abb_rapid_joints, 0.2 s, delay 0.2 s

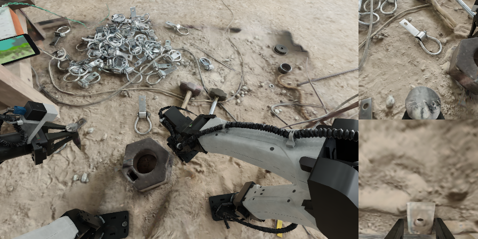R joints 39 90 43 -33 -2 94, 208 -51 18, 11 14 -98, -81 -56 -17, 34. L joints 39 84 59 -73 54 99, 253 257 168, 44 -69 -58, -84 -55 1, 19. Camera 57 0 570, 45 -12 -89, -14 -99 6
T_ROB_R: MoveAbsJ [39.4,89.5,43.4,-33.5,-2.5,94.4], vmax, fine, tool0;
T_ROB_R: g_MoveTo 34.5;
T_ROB_L: MoveAbsJ [38.6,83.6,58.9,-73.4,54.2,99.1], vmax, fine, tool0;
T_ROB_L: g_MoveTo 18.9;

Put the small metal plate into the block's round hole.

T_ROB_R: MoveAbsJ [39.5,89.7,42.2,-32.7,-3.3,93.4], vmax, fine, tool0;
T_ROB_R: g_MoveTo 12.0;
T_ROB_L: g_MoveTo 4.0;
